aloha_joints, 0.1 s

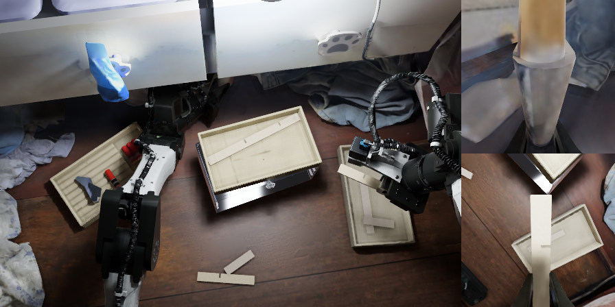R joints -12 93 90 -83 -14 -67, 303 -275 205, 13 21 -97, 83 -56 -1, 17. L joints -16 158 114 25 33 9, 636 -22 35, 62 -74 -26, -77 -64 2, 26. Camera 143 26 967, 32 -5 -95, -14 -99 0
[-0.273, 2.758, 1.995, 0.438, 0.583, 0.159, 0.28, -0.212, 1.625, 1.578, -1.441, -0.238, -1.175, 0.19]

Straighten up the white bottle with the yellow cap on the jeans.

[-0.276, 2.758, 2.001, 0.446, 0.592, 0.158, 0.32, -0.212, 1.625, 1.578, -1.441, -0.238, -1.175, 0.12]
